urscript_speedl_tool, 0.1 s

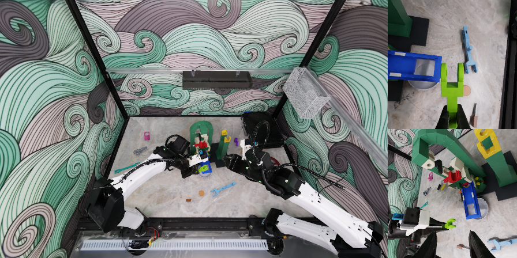R 149 620 348, -52 54 66, 75 66 5, 39. L 16 735 345, 62 79 3, 24 -15 -96, 10. Camera 887, 0 76 64, 100 0 0

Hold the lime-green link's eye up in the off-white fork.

speedl(in_tool([-0.042, -0.050, 0.012, 0.15, -0.03, 0.18]), a=5) # right
rq_move(146) # right
speedl(in_tool([0.064, -0.006, -0.019, 0.02, 0.22, -0.05]), a=5) # left
rq_move(255) # left
